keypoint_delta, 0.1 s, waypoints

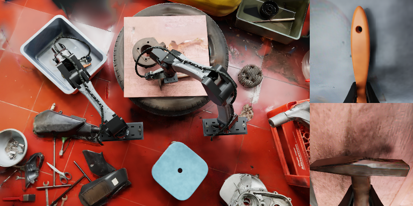R 67 1301 414, -1 100 0, -17 0 99, 24. L -463 1533 539, -2 100 7, 42 7 -91, 16. Camera 1549, 0 98 22, 100 0 0

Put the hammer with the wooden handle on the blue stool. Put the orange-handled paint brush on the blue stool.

R495474419507500522512501475 L504402504487499524501499494
